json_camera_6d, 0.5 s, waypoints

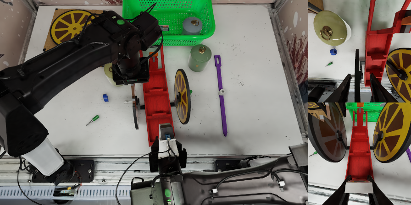R 30 117 588, -11 -52 85, 99 -10 6, 32. L -65 -68 611, 1 30 95, 100 -10 2, 41. Camera 700, 0 -34 -94
{"right": {"position": [0.030, 0.117, 0.588], "rotation": [-0.054, -0.847, -0.529, 0.993, -0.103, 0.063], "gripper": 0.032}, "left": {"position": [-0.065, -0.068, 0.611], "rotation": [-0.097, -0.948, 0.302, 0.995, -0.097, 0.017], "gripper": 0.041}}

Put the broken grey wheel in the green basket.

{"right": {"position": [0.029, 0.117, 0.588], "rotation": [-0.050, -0.847, -0.528, 0.992, -0.103, 0.071], "gripper": 0.000}, "left": {"position": [-0.071, -0.071, 0.610], "rotation": [-0.103, -0.951, 0.290, 0.995, -0.097, 0.037], "gripper": 0.040}}
